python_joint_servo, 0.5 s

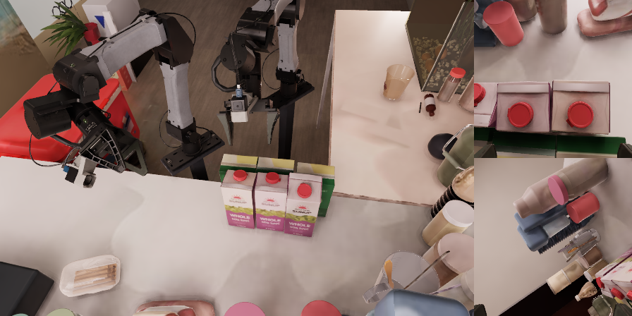R joints -74 80 80 -70 -67 48, 221 -435 318, 92 12 -37, -39 40 -83, 92. L joints -60 103 101 -44 -14 -6, 281 -185 270, 55 -46 -70, -71 -70 -10, 87. Camera 667 -466 781, -54 34 -77, 61 79 -8
right.servo_j([-1.297, 1.399, 1.396, -1.217, -1.166, 0.840])
right.gripper.move(0.092)
left.servo_j([-1.048, 1.795, 1.770, -0.773, -0.243, -0.111])
left.gripper.move(0.087)

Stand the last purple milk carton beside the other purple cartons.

left.servo_j([-0.931, 1.793, 1.781, -0.922, -0.068, -0.059])
left.gripper.move(0.092)
